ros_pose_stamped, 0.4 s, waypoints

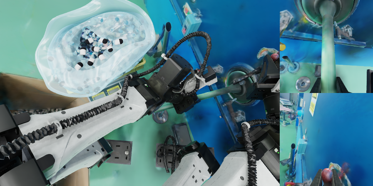R 246 -282 787, 99 -9 -7, -6 -95 31, 13. L 194 -162 623, 10 -79 -61, -91 -31 26, 21. Camera 52 -2 1071, 32 6 -95, 7 -100 -4
right_pose: {position: {x: 0.2457, y: -0.2821, z: 0.7869}, orientation: {x: 0.725, y: 0.083, z: 0.670, w: 0.136}}
right_gripper: {position: 0.0134}
left_pose: {position: {x: 0.1944, y: -0.1624, z: 0.6234}, orientation: {x: 0.761, y: -0.473, z: 0.279, w: 0.346}}
left_gripper: {position: 0.0206}

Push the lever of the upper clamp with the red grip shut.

right_pose: {position: {x: 0.2460, y: -0.2894, z: 0.7558}, orientation: {x: 0.776, y: -0.084, z: 0.625, w: -0.004}}
right_gripper: {position: 0.0000}
left_pose: {position: {x: 0.1945, y: -0.1651, z: 0.6216}, orientation: {x: 0.762, y: -0.471, z: 0.273, w: 0.351}}
left_gripper: {position: 0.0000}
